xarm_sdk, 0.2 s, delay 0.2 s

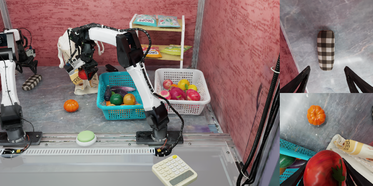R 307 49 168, 18 19 -97, 70 66 26, 73. L 484 411 95, 22 -5 -98, -18 -98 1, 84. Camera -861 -207 761, 86 -1 -52, -1 -100 0
right.set_servo_cartesian([306.7, 49.3, 167.6, 164.8, -1.1, 133.7])
right.set_gripper_position(645)
left.set_servo_cartesian([483.8, 411.2, 95.1, 179.6, -12.8, -10.1])
left.set_gripper_position(742)

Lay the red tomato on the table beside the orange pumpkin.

right.set_servo_cartesian([304.0, 103.7, 115.1, 165.0, -1.0, 139.7])
right.set_gripper_position(597)
left.set_servo_cartesian([483.6, 411.4, 95.0, 179.6, -12.8, -10.1])
left.set_gripper_position(745)
